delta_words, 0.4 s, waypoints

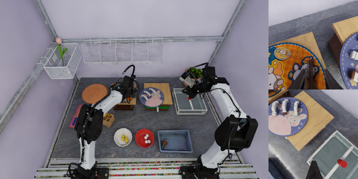R 307 663 536, -45 78 44, 71 0 71, 0. L -22 740 607, 24 71 66, 94 0 -34, 33. Camera 887, -1 77 64, 100 1 0

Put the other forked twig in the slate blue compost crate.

R right 0 L left 4 down 8 away 2 ccw 1 open 1
